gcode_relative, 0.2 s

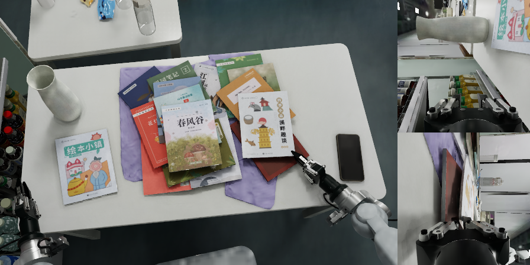R 443 -371 37, 86 45 -23, 20 11 97, 8. L 500 464 108, 96 20 -18, -17 -4 -98, 30. Camera 185 -4 1133, 33 -7 -94, -20 -98 0

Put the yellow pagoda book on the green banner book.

T1 G91 G1 X-0.2 Y-0.2 Z0.5 A0.0 B0.0 C0.0 S0.0
T2 G91 G1 X0.0 Y0.0 Z0.0 A0.0 B0.0 C0.0 S30.1
